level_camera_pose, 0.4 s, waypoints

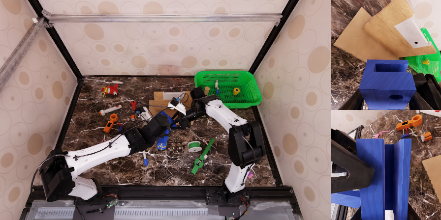R 32 760 395, -85 50 -19, 9 49 87, 41. L -20 726 391, 25 60 76, 68 -67 30, 56. Camera 912, 0 85 53, 100 0 0
R508690349415550481509549587041 L495681348525560576568433530056

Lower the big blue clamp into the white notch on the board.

R508690349415550481509549587075 L495681348525560576568433530014
